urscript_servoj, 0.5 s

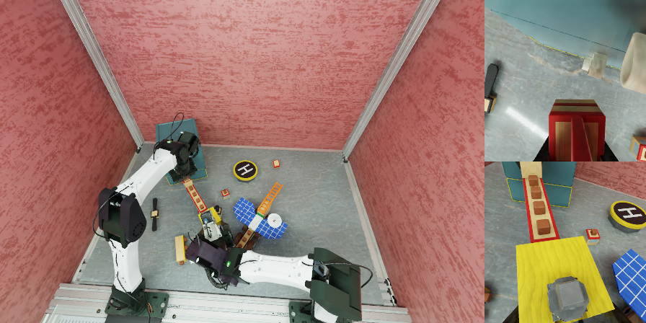R joints 76 96 61 -10 48 29, 225 66 158, 84 26 -48, 37 -92 13, 64. L joints -16 116 109 -69 -16 -51, 438 222 154, 28 19 -94, 59 -81 1, 31. Camera -78 -48 896, 63 3 -77, 6 -100 1
servoj([1.3187, 1.6826, 1.0673, -0.1814, 0.8372, 0.5144]) # right
rq_move(81) # right
servoj([-0.2876, 2.0278, 1.9001, -1.2056, -0.2710, -0.8946]) # left
rq_move(170) # left

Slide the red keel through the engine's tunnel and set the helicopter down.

rq_move(194) # right
servoj([-0.2986, 2.0157, 1.8013, -1.1235, -0.2635, -0.9096]) # left
rq_move(255) # left
